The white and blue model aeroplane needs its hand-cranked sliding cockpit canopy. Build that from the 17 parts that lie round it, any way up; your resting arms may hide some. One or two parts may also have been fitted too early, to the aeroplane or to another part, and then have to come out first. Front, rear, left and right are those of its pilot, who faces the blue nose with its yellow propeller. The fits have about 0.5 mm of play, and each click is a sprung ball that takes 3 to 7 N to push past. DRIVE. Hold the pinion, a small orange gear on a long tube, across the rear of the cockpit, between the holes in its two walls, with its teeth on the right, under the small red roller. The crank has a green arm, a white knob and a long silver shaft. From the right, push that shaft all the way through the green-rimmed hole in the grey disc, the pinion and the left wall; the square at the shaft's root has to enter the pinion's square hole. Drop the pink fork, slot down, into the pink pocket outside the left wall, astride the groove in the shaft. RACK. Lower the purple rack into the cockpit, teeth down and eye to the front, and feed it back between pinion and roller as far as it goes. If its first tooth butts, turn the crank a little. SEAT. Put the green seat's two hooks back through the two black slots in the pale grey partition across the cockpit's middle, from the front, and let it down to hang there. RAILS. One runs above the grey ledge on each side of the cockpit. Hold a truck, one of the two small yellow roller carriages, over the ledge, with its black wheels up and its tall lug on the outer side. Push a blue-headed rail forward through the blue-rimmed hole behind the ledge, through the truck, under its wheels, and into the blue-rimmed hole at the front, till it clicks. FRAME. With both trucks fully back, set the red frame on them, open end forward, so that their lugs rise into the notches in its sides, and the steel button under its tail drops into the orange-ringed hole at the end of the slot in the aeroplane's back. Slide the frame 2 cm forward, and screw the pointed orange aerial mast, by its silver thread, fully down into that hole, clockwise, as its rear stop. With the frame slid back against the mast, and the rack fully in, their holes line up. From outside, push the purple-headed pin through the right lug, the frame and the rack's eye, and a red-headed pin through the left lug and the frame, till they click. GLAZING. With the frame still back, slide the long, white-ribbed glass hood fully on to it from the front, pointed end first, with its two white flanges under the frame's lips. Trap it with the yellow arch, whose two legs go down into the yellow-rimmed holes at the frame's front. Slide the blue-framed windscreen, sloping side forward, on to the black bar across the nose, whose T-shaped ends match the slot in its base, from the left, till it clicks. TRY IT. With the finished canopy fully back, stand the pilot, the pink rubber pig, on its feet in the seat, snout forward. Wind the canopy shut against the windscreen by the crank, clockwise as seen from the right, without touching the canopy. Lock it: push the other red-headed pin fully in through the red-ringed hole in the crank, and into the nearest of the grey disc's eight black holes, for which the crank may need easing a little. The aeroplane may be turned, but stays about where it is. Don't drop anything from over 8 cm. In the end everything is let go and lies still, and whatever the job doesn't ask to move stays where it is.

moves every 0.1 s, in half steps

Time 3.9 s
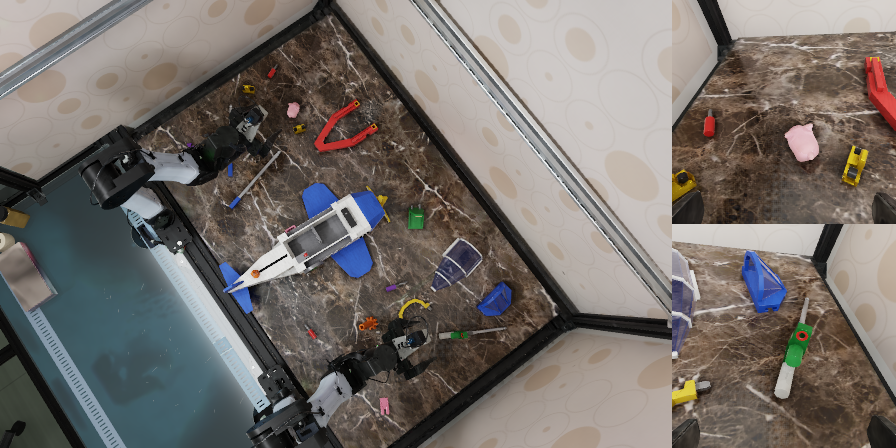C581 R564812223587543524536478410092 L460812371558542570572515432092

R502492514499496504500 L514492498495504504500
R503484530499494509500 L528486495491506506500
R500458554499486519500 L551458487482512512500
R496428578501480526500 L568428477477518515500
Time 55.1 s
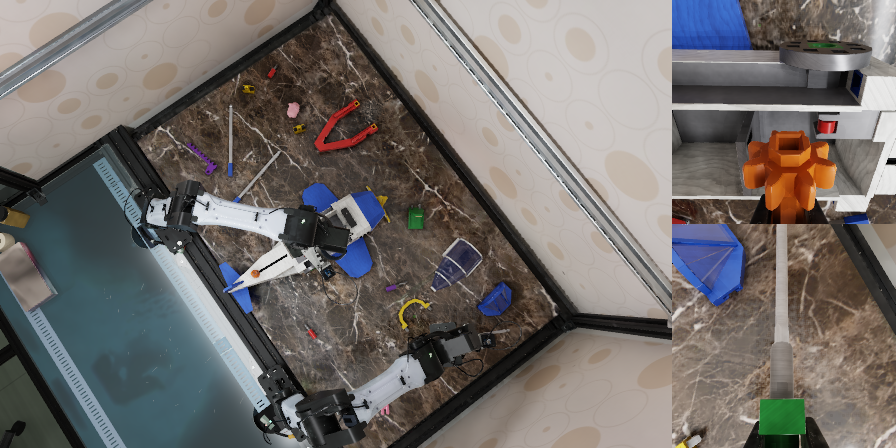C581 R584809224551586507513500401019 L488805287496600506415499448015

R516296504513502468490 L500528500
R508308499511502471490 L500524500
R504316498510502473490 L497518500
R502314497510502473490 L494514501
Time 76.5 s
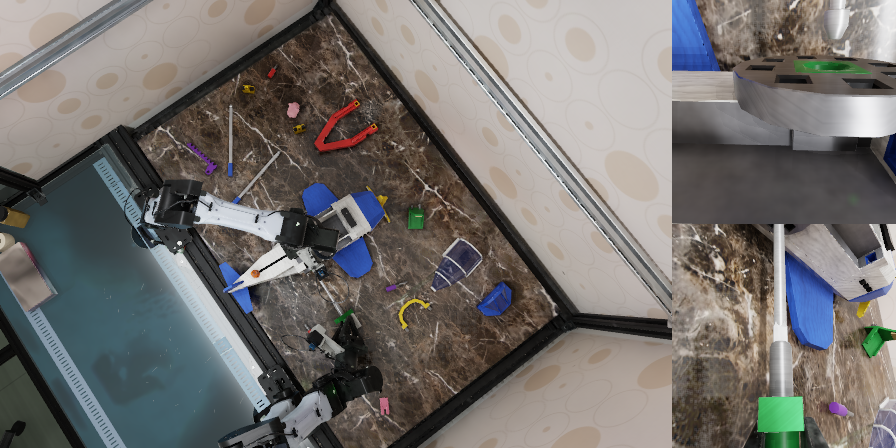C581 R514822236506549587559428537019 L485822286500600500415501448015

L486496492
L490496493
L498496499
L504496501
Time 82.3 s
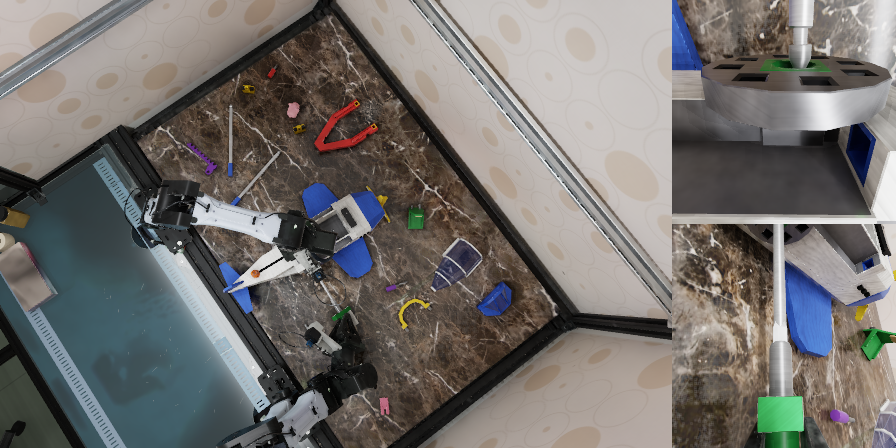C581 R512822238507548587561428535019 L483821285499600500414499448015

R498506506
R496504509
R495502511
R495504511497504500490
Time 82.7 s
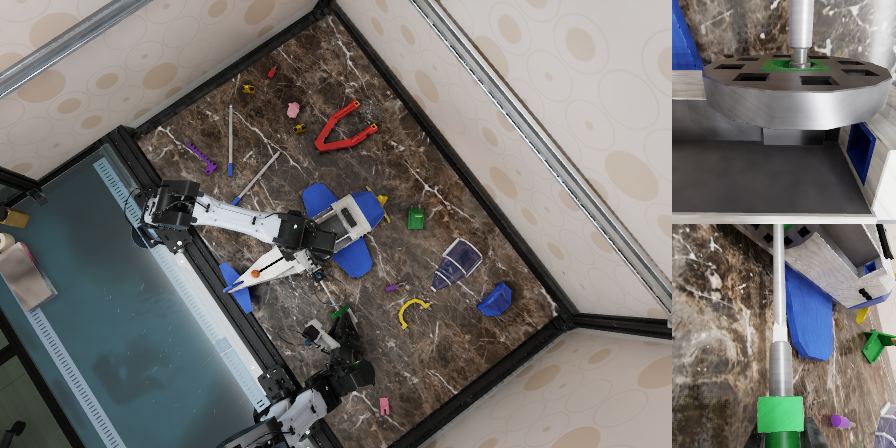C581 R512822239507548587561428535019 L483821285499600500414500448015

R493504513
R493504513
R496504509
R496504509
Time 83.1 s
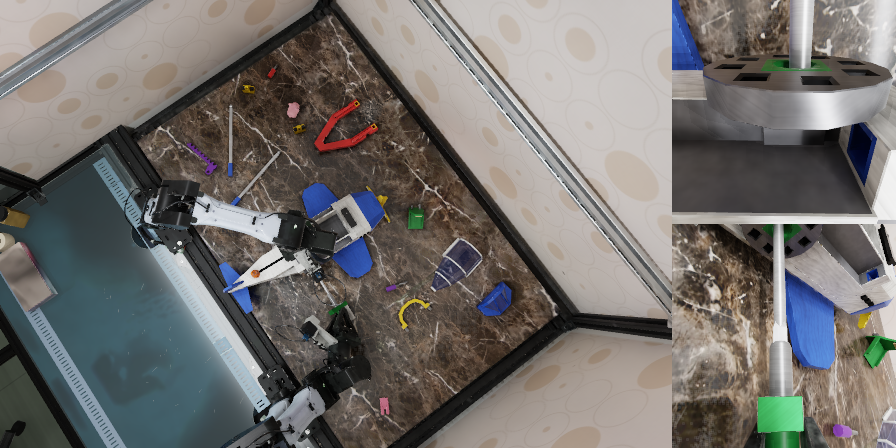C581 R510822242507548587561429535019 L483821285499600500414500448015

R496504509
R493504513
R497504508
R497504510
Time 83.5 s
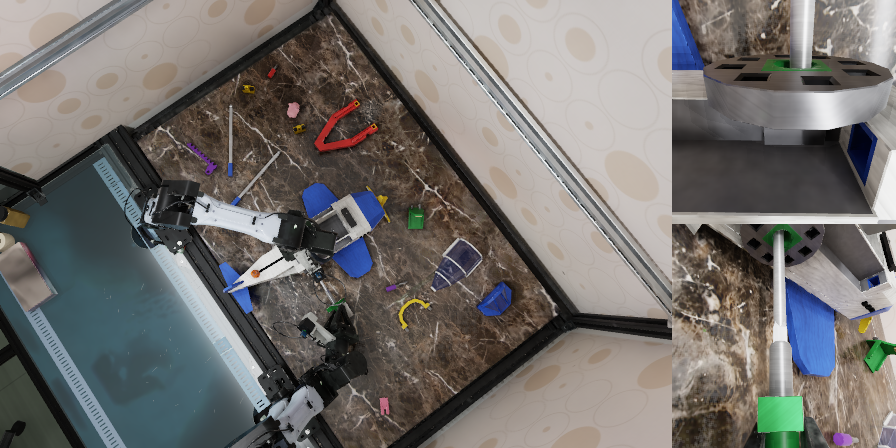C581 R509822243507549587561429535019 L483821285499600500414500448015

R496506512
R495506514
R500500500500500500490
R500500500500500500490
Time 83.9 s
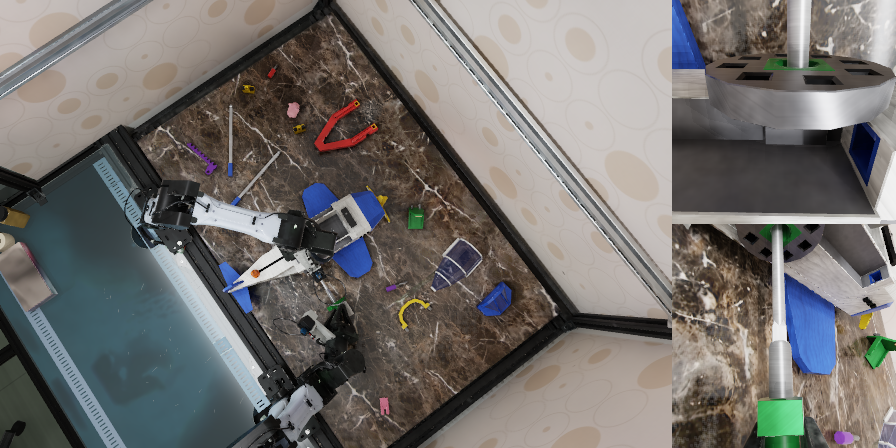C581 R509822244509549586561429534019 L483821285499600501414500448015

hold
R496500502
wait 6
R496500502
R496500502
R498500503
R498500503
R497500505
R497500505
R495500504
R495500504
R495500504
R495500504
R495500504
R497500505
R496500502
hold
R497500500 L500500500
L502498501
L503500502
L506498502
L504496501
R497500500 L504496501
L503494500
L503494500
L501496498
L500498497
R498500499 L500498500500498497490
L502498504
L499500504
L498502503
L506496502
L512488501499498494490
L513490502499498494490
L515492503499498494490
L512492504
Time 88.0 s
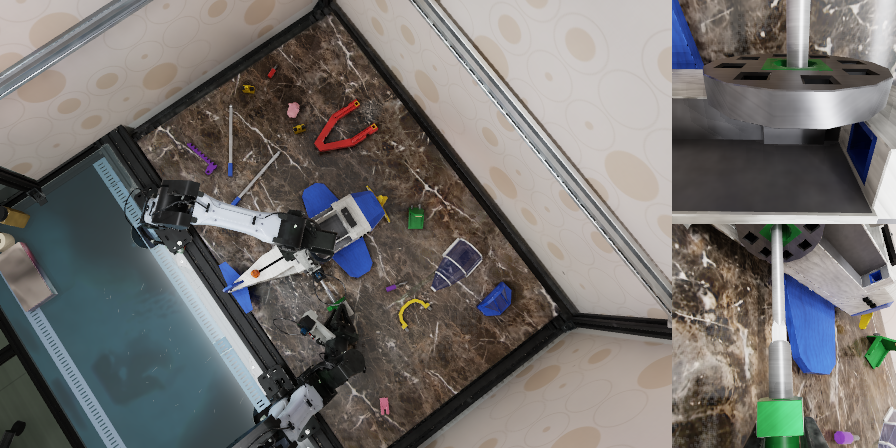C581 R509822244509549586561429534019 L483821285499600500414499448015

R497500500 L508492503500498497490
L509492504
L511490505
L513488507
L513486507
L512486504
L513484502
L512484501
L512484501
R499500502 L512484501
L512486504
R499500502 L512486504
L512488504
L509492501
L506496499500500497490
L503500500
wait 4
R498500503
R495500507
R492500511
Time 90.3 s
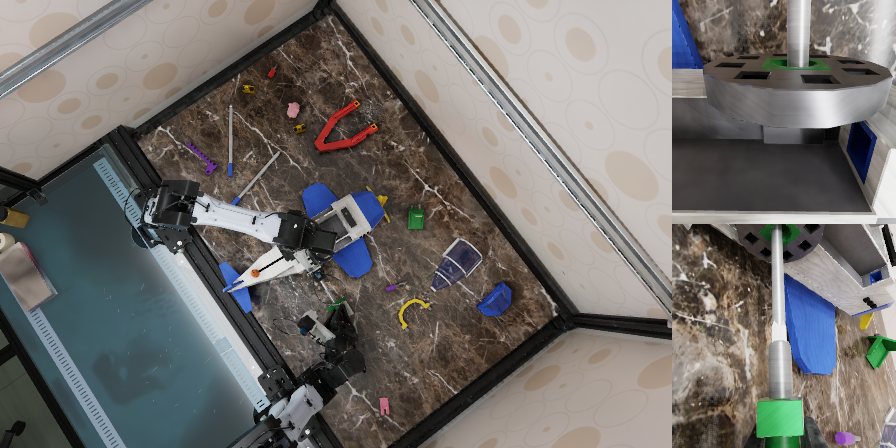C581 R509823244509549586562429534019 L482821285499600501415499448015

R500500500
R500500500
R501500496 L503500495
R501500496 L502500497
L502500497
L502500497
L502500497
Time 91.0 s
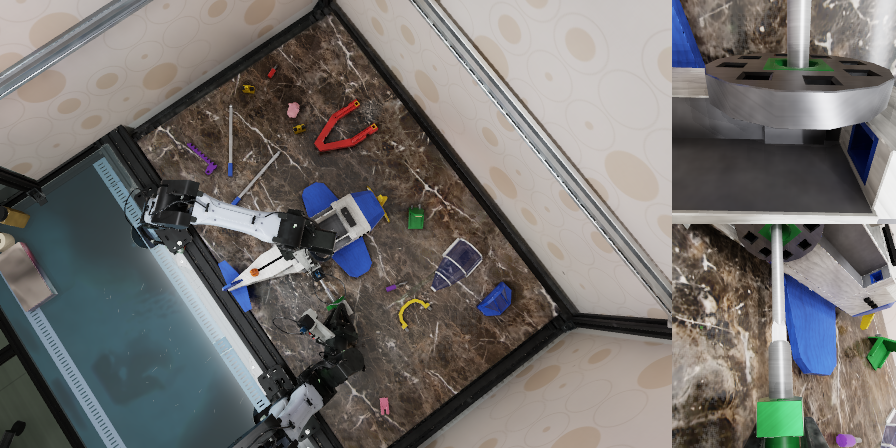C581 R509823245509550586562429534019 L482821286499600501415499448015

L502500497
L502500497
L502500497
R500502500 L502500497
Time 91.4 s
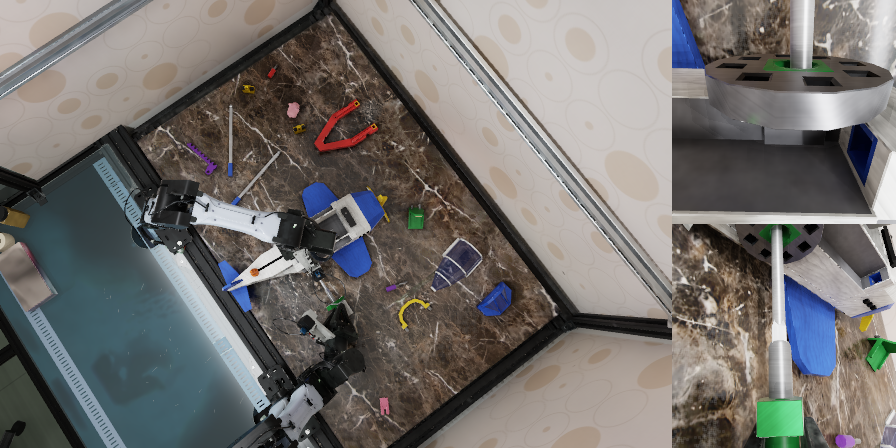C581 R509822244508549587562429534019 L482821285499600501415499448015

hold
R498502503
R497502505
R496502509
R496502509
R497502508
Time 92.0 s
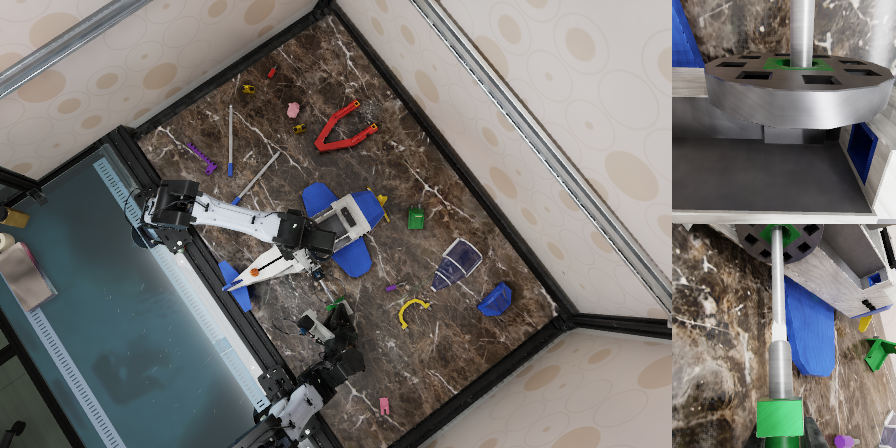C581 R509822245509549587561429534019 L482821286499600501415499448015

R497502505 L502500497
R498502503 L504500498
R499502502 L502500497
L502500497
R500502500 L502500497
L504500498
L498500499502500501490
R501502498 L496500499
hold
L497500500
L499500502
hold
R500502500 L502492501
L503484502500500497490
R499502502 L503484502
L503482502
L503482502
L503482502501498498490
R499500502 L502480501
R498500503 L502480501
L506480499500498497490
L510480500499498494490
L507478497
R500502503 L505480496
R502502501 L503480495
L503482495
R500502500 L502484494
R501502498 L502484494
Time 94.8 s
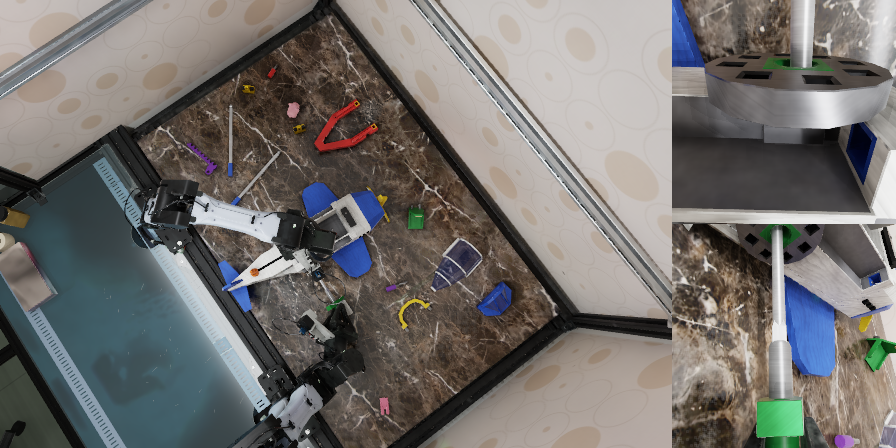C581 R509822245509549587561429534019 L482821285499600501415500447015

L502484497
R502502497 L502484501
R502502497 L504486501
R502502497 L504488501
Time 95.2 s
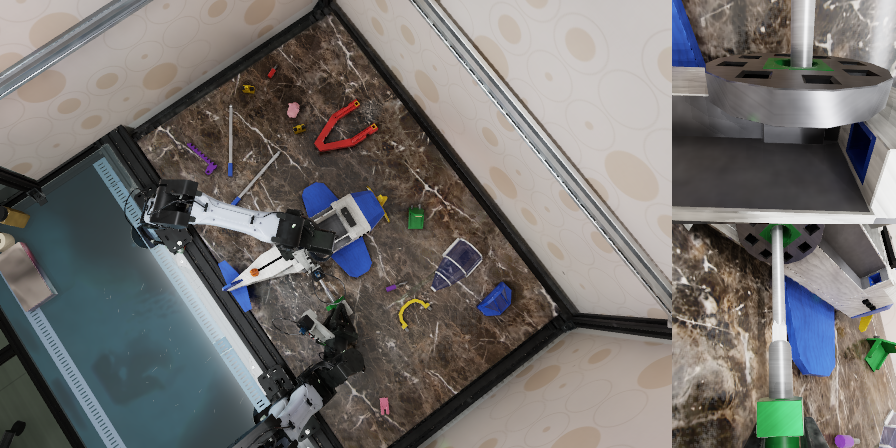C581 R509822244509549587561429534019 L482821285500600501415500447015

R502502497 L504488501
R503502495 L504488501
R502502497 L504488501
L504488501
R501500498 L504488501
R500500500 L504490501
R502500501 L504490501
R500502503 L503490502
L504490501
R499500504 L510484500499500494490
R499500504 L518476498499500492490
R499500504 L518478498499500492490
R499500504 L520480500499500492490
R500500503 L517480500499500494490
L513480502
L515480503
R500500503 L518480503
R502500501 L518478503
L519476504
L519474504
L519474504
L519472504
L519470504
L515476506501500496490
L514482505
L512480504
L509480504
R503500500 L509482504
L508482503
L508484503
L509486504
L510486503
L510486503
L507492500501500498490
L506498499500502500490
L505502496
R502500501 L504502498
L504502498
L505502496
L505502496
L504502498
L504502498
L505502496
L505502496
R502500501499502502490 L506502499
R502502501497504500490 L505502496
R502502504 L505502496
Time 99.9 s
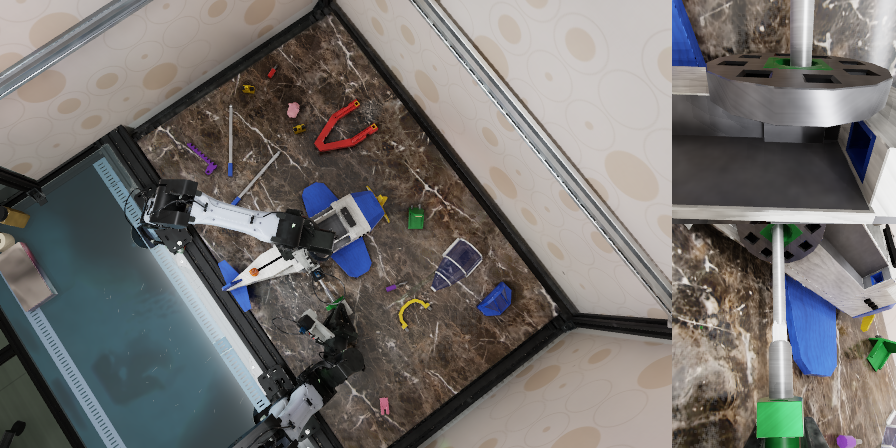C581 R509823245509550586562429534019 L482821286499600501415500447015

R500500507 L504502498
R501496508 L504502498
R505488511503502500490 L505502496
R500500500500500500490 L505502496
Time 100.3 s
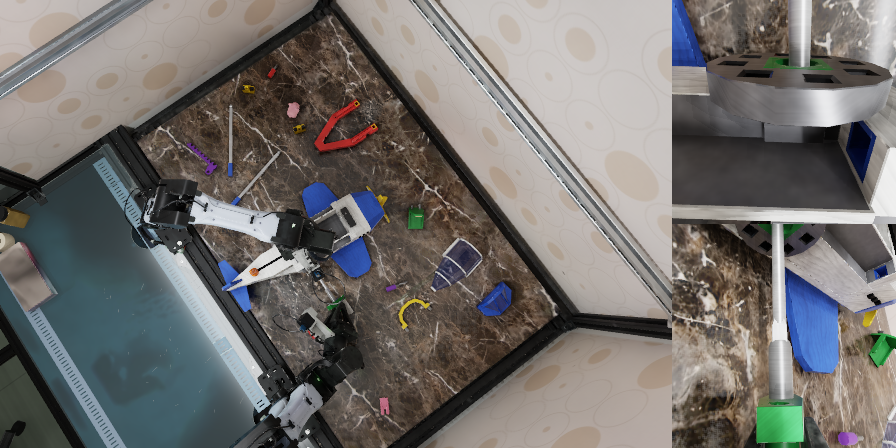C581 R509823245511551585562430534019 L482821286499600501415500447015

R500500500 L504502498
L504502498
L505502496
L505502496
L504502498
L504502498
L505502496
L505502496
R501498498 L505502496
L505502496
L504502498
L504502498
L506502499
R500498500 L504502498
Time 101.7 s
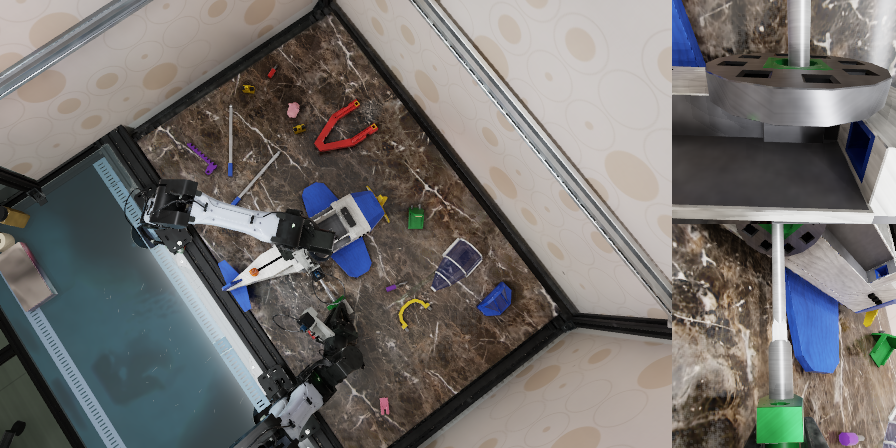C581 R509823245510551585562430535019 L482821285499600501415500448015

L504502498
R496498502 L504502498
L504502498
R498500503 L504502498
L504502498
R498498503 L504502498
L504502498
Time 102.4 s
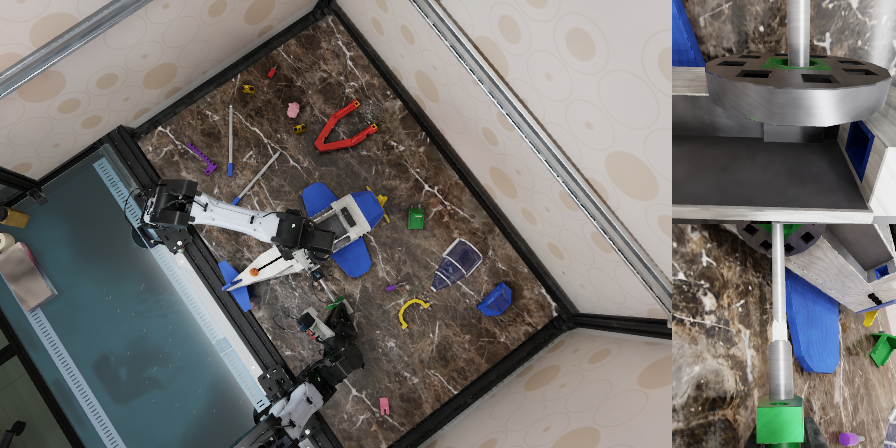C581 R509823245510551585562430535019 L482821286499600501415500448015

R499498502 L504502498
L510496500
L513490502500498500490
R498498503 L513490502
R498498503 L515490503
R497498505 L516490504
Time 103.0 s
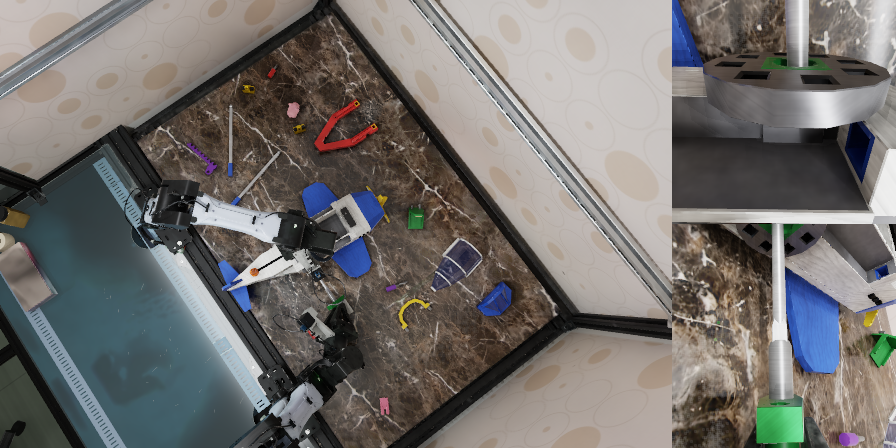C581 R509823245510551585562430535019 L482821285498600501415499448015

R497498505 L516490504
R497498505 L518490506
R497498505 L520490507499498494490
R497498505 L519490504499498494490
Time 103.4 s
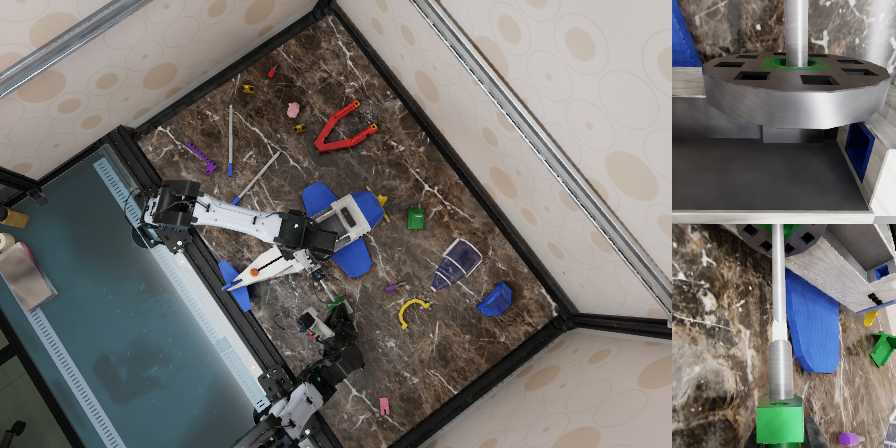C581 R509824245510551585563430535019 L482821285497600501414498448015

R497498505 L520490500499500494490
R498498503 L517488500499500494490
R499498502 L517486500499498494490
L509492501501498496490
L503498502501498498490
L502496501
L502496501
L504496501500498497490
L508496499499498494490
L507494497
L504494498
L502496497
R500498500 L501496496
R500498500 L499498494
R500498497 L499500494
L499502494
L499504494
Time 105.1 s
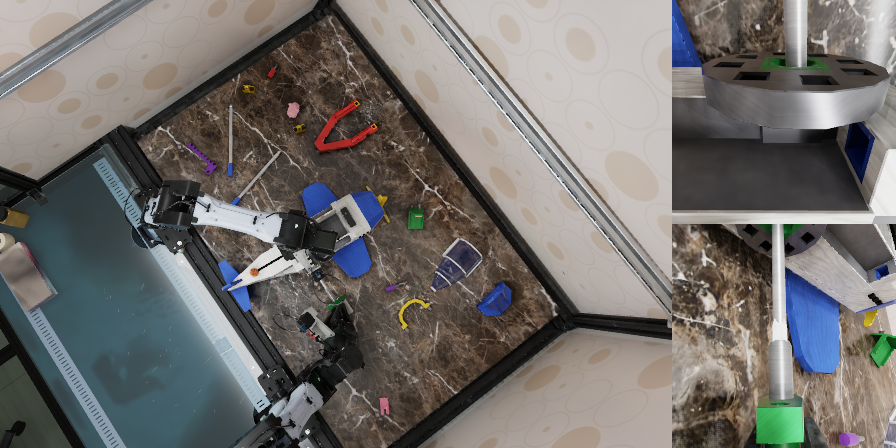C581 R509824245510551585562430535019 L482821285497600501414498448015

R500498497 L500504497
R501498496 L500504500501500496490
R501498496 L500506500
R501498496 L502508501
R502498494 L508502499499500494490
R502498494 L517496497499500492490
R501500496 L517496497499500492490
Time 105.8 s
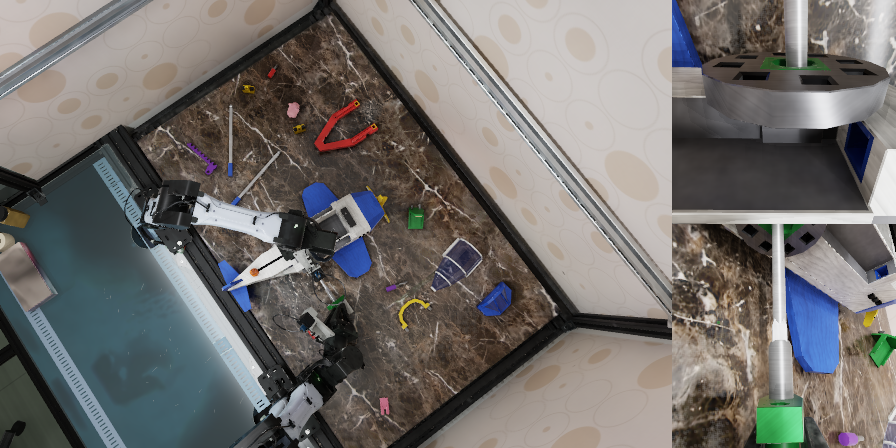C581 R509823245510551585562430535019 L482821285497600501414498449015

L516496499499500492490
R500500497 L516496499499498492490
L514496498499498492490
R498500499 L514496498499498492490
L514496498499498492490
L514496498499500492490
L514496498499500492490
R499500502 L516496499499498492490
L517498500499498492490
L514498500499498492490
L510498500499498494490
L513498502
R498500503 L515498503
L515498503
L516496504
L518496506
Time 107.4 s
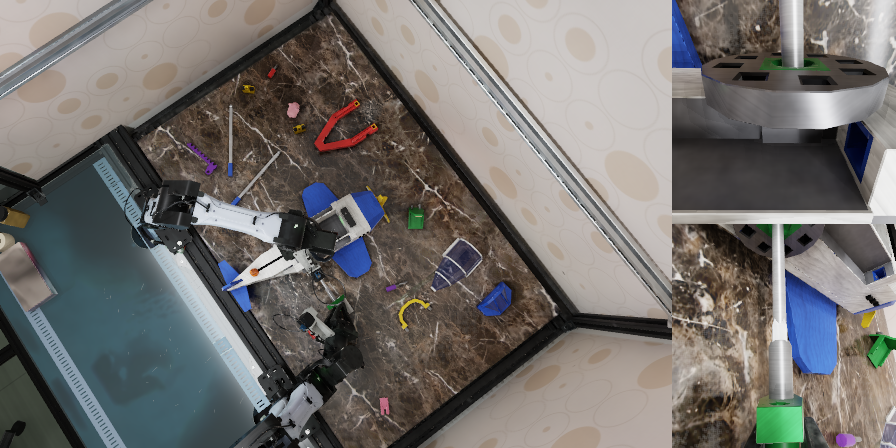C581 R509823245511551585562429534019 L482821285497600501414498449015

L520494507
L518494503
R497502498 L517494500499500494490
R496504499 L517492500
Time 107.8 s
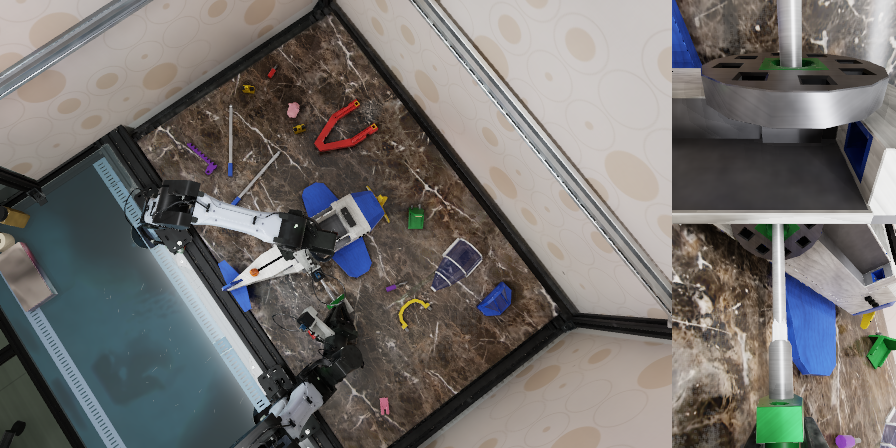C581 R509823246511551586562429534019 L482821285497600501414498449015

R496502499 L517490500
R497502500 L517488500
R497504500 L517486500
R497504500 L509492501500500497490
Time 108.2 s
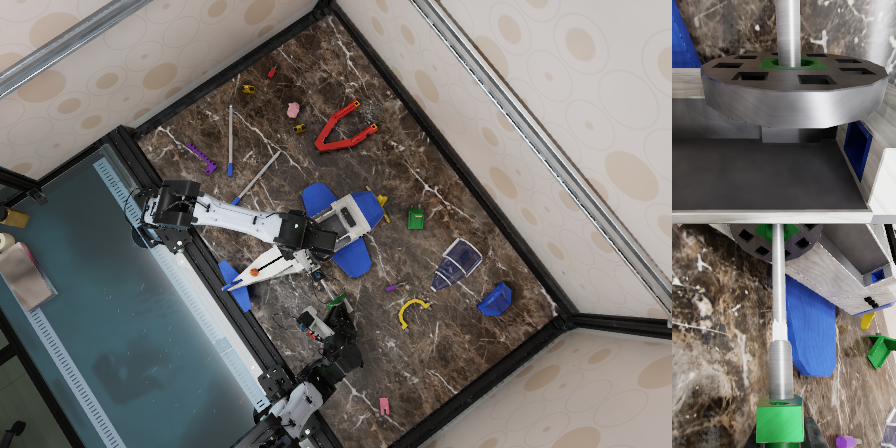C581 R509823246511550586562429534019 L482821285497600501414498449015

R497504500 L505496503
R497504498 L503498502500498500490
R497504498 L502498501
R497504498 L500496500
R496504499 L503496500500498497490
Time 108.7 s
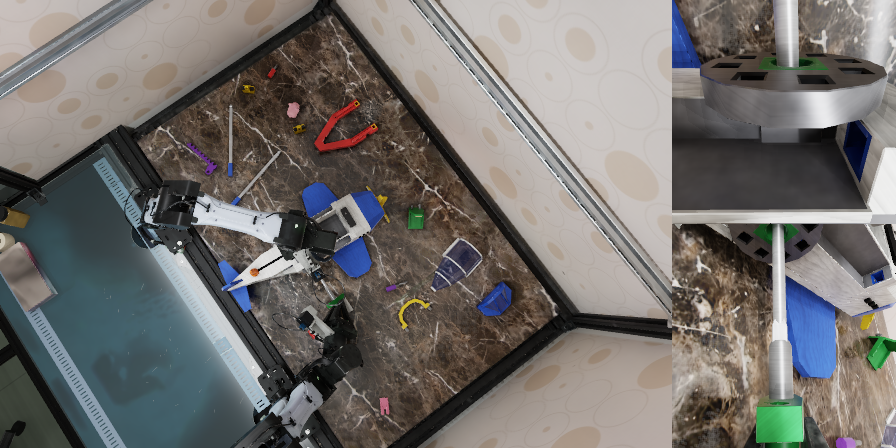C581 R509823246510550586562429534019 L482821285497600501414498450015

R496504499 L507496500
R496504499 L506496499
R497504498 L504494498
R497506498 L504496498
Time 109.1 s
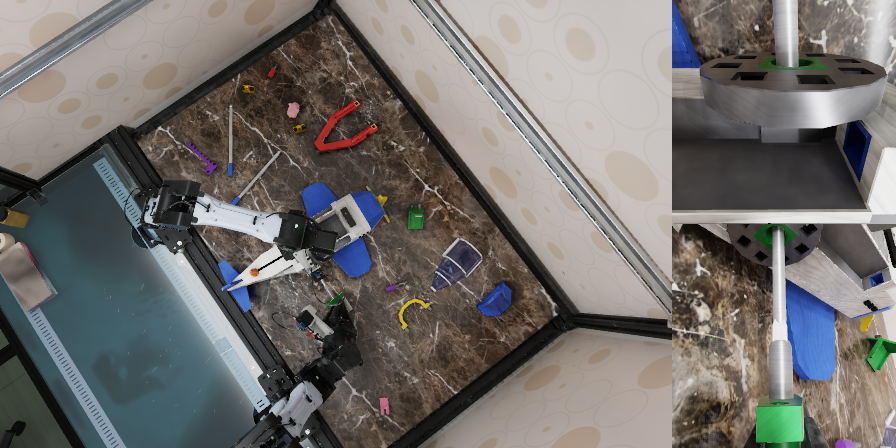C581 R508823247510550586562429534019 L482821285497600501414498450015

R497506498 L504500498
R496506499 L504500498
R497506498 L504502498
R497506498 L504504498
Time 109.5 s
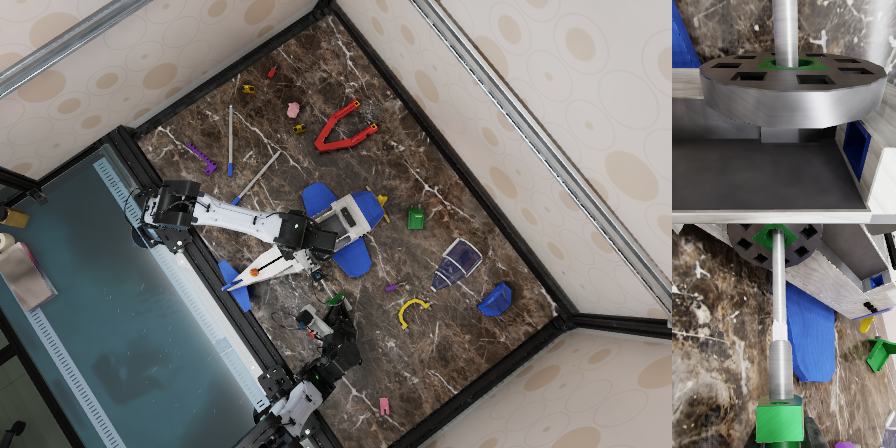C581 R508823247510550586562429534019 L482821285497600501414498450015

R497506498 L504504498
R496506499 L504504498
R496506499 L506504499499496494490
R498506499 L506504499
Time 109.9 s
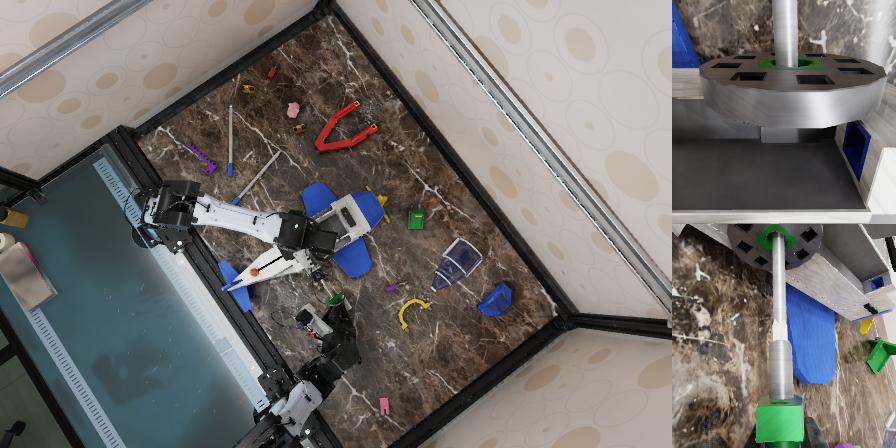C581 R508823247510550586562429534019 L482821285497600501414498450015

R498506499 L504504498
R498506499 L504504498
R498506499 L506504499
R498506499 L506504499
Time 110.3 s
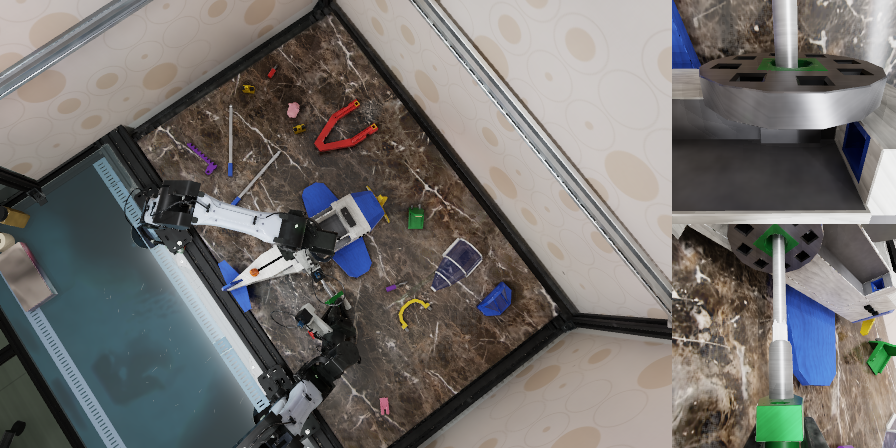C581 R508823248510550586562429534019 L482821285497600501414498449015

R498506499 L506504499
R498506499 L506504499
R500506497 L506504499
R500506497 L506504499
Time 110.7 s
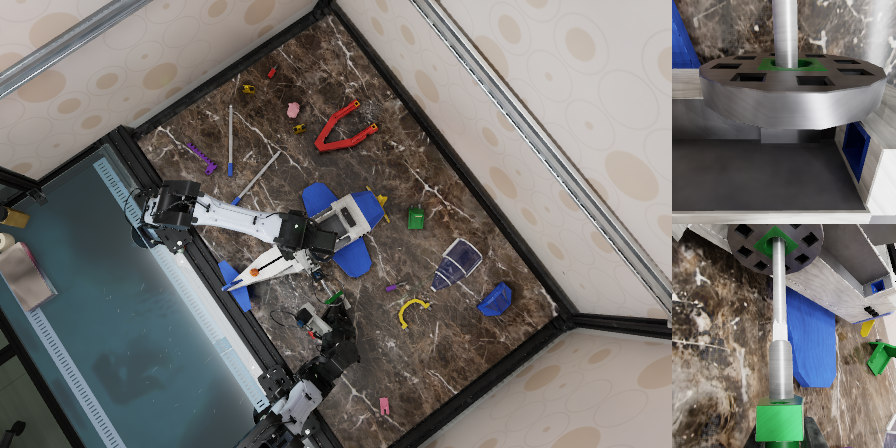C581 R507823248510550586562429534019 L482821285497600501414498449015

R500506497 L506504499
R498506499 L506504499
R498506499 L506504499
R500506497 L506504499
R501506496 L506504499
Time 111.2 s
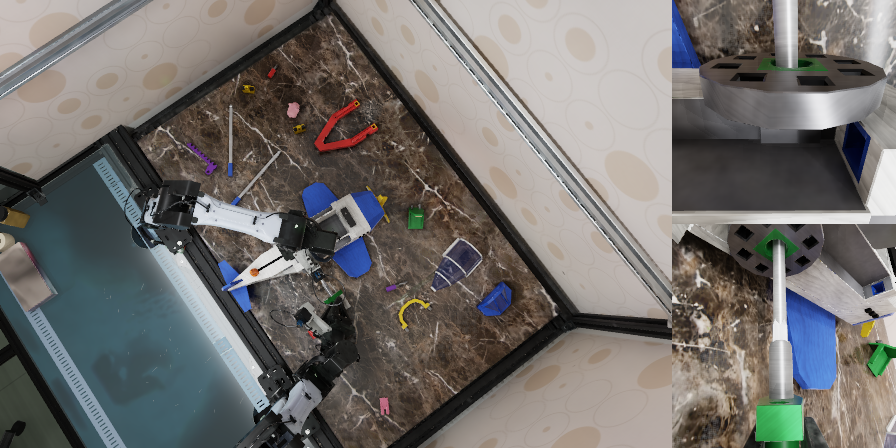C581 R507823248510550586562429534019 L482821285497600501414498449015

R501506496 L506504499
R501506496 L506504499
R501506496 L506504499
R501506496 L506504499
R501506496 L506504499
R501506496 L506504499
R501506496 L506504499
R501506496 L506504499
R501506496 L506504499
R501506496 L506504499
R501506496 L506504499
R505504496497504498490 L506504499
R510504497497506498490 L506504499
R507504500497506498490 L506504499
R505504503497506498490 L506504499
R503504507497506498490 L506504499
R502504511497506498490 L506504499
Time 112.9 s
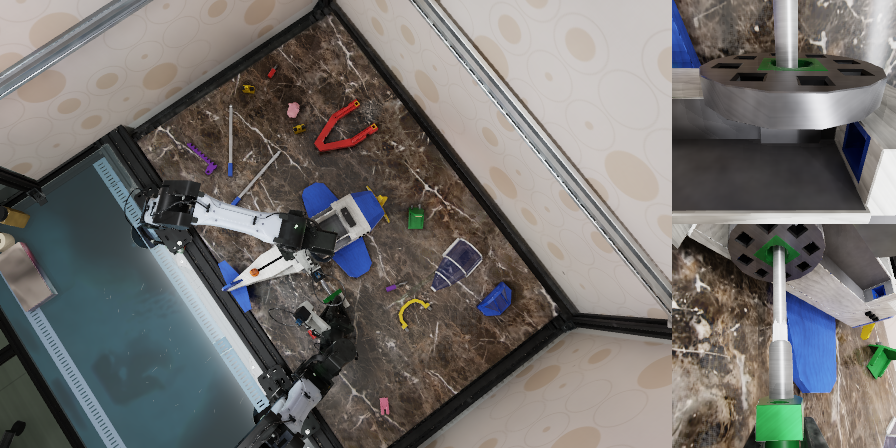C581 R506822250510550586562429534019 L482821285497600501414498449015

R501504513497506498490 L506504499
R501504513496506499490 L506504499
R501504513496506499490 L506504499
R501506513496506499490 L506504499
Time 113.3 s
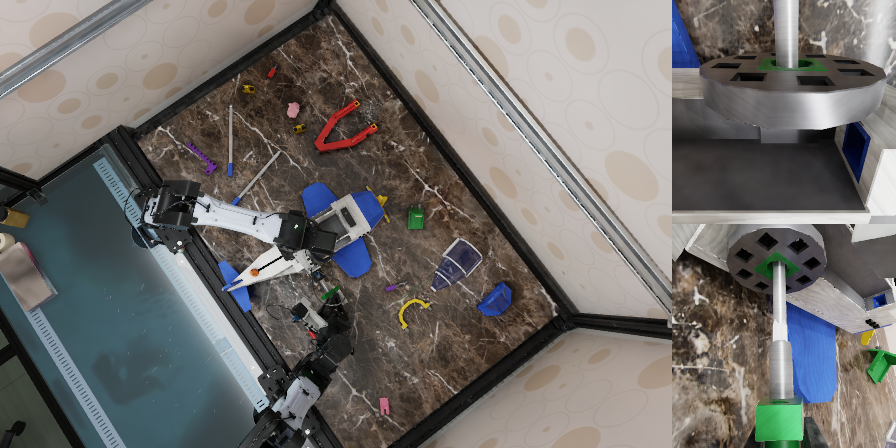C581 R505822252511550586562429533019 L482821285497600501414498449015

R502506514 L506504499
R502506514 L506504499
R502506514 L506504499
R503506512496504499490 L506504499
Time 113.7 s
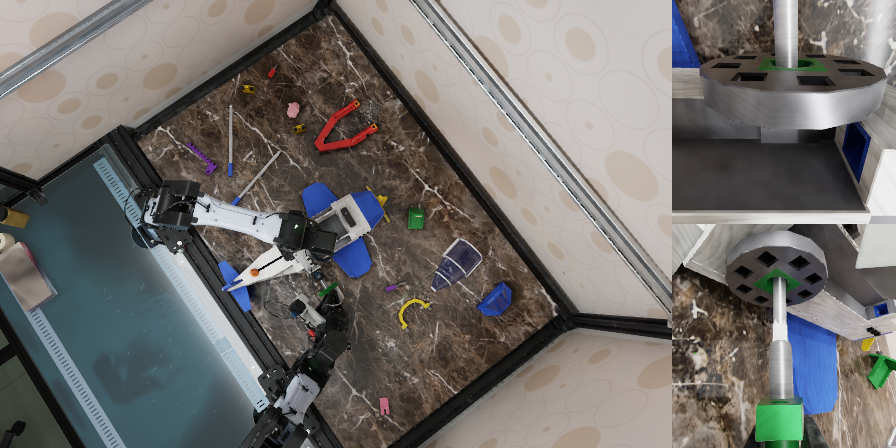C581 R504822254511549586562429533019 L482821285497600501414498449015

R500500500500500500490 L506504499
R500500500 L506504499
L506504499
L506504499
L502504504
L499504509
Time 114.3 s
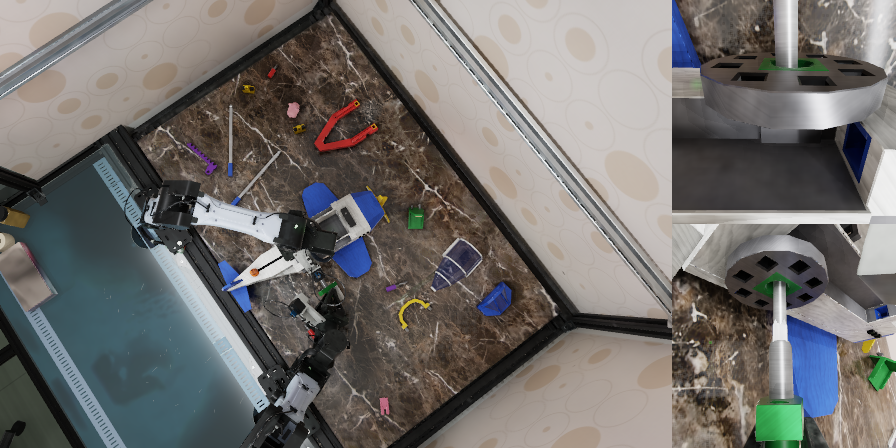C581 R503822254511549586562429533019 L482821285497600501414498448015

L495506511
L491506516
L491506516
L492506514
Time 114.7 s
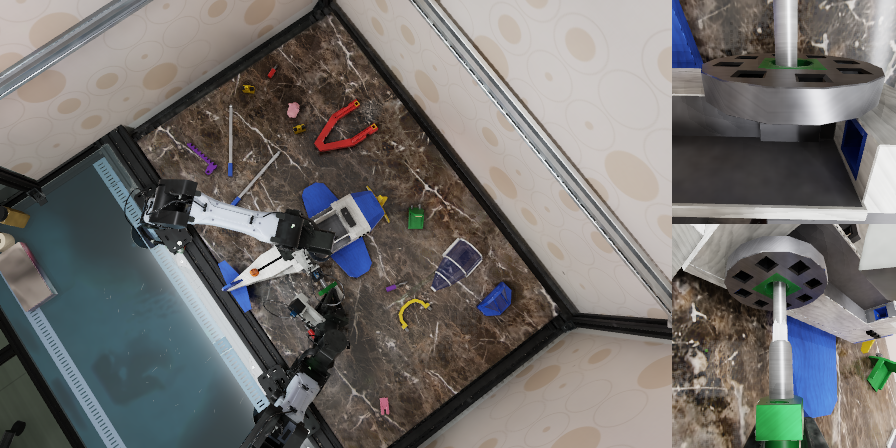C581 R503822254511549586561428533019 L482821285500600501414500448015

L492506514
L491506516
L491506516
L491506516
L491506516
L491506516
L491506513
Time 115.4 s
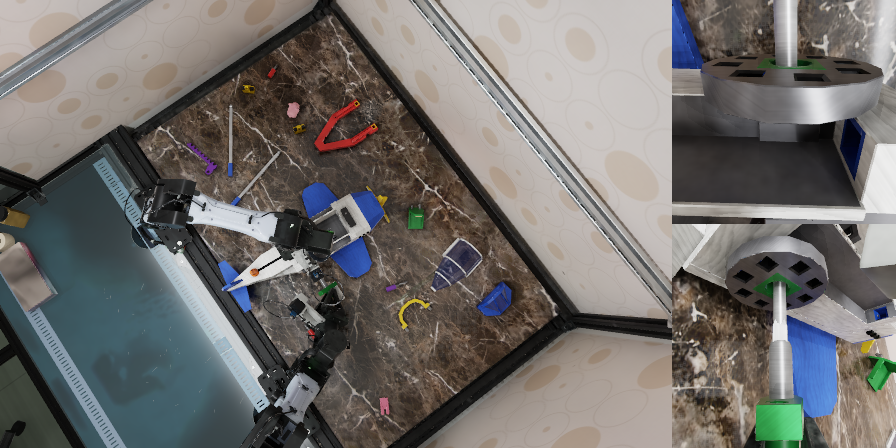C581 R503822254511549586561428533019 L482821285501600500414501449015

L490504510
L490504510
L490504510503500507490
L491504509503500507490
L491504509504500505490
L490504510504500505490
L490504510504500505490
L491504509504500505490
L490504510504500505490
L490504510504500505490
L490504510504500505490
L490504510504500505490
L490504510504500505490
L491504509504500505490
L491504509504500505490
L491504509504500505490
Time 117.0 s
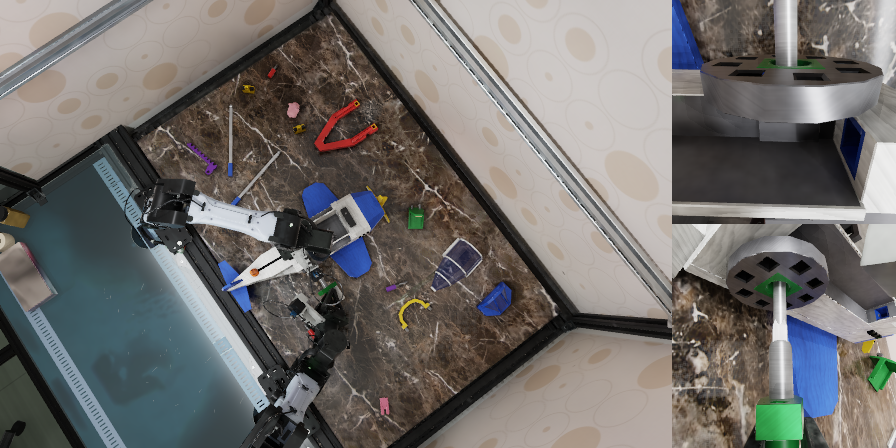C581 R503822254510549586562429533019 L482821285501600500414501449015

L491502509504500505514
L491504509504500505508
L491504509504500505506
R503496502 L488506513504498508500
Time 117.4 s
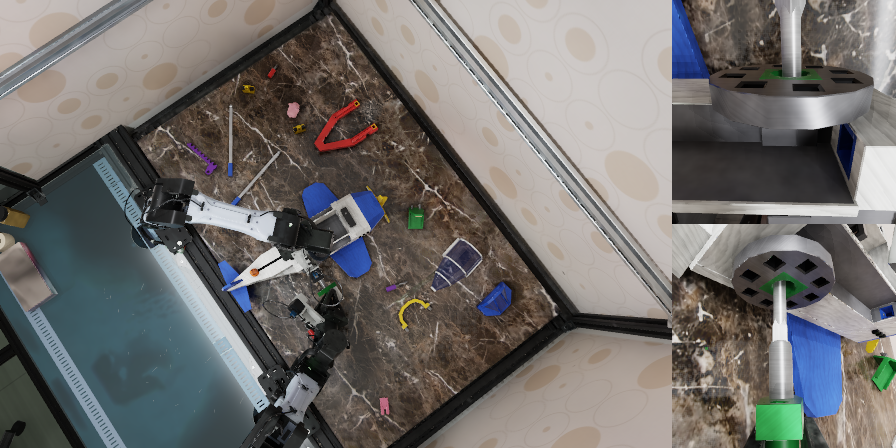C581 R503823254510550586562430534019 L483820284503600498413501450023

R503496502 L485508514506496509500
R503496502 L487508515507496507500
R503496502 L486508517509496509500
R503496502 L486508517509496509500
R503496502 L486508517509496509500
R503496502 L486508517509496509500
R503496502 L486508517509496509500
R503496502 L487508515509496509500
R503496502 L490508515508496506500
R503496502 L491508513507498507500
R503496502 L489508512507498507500
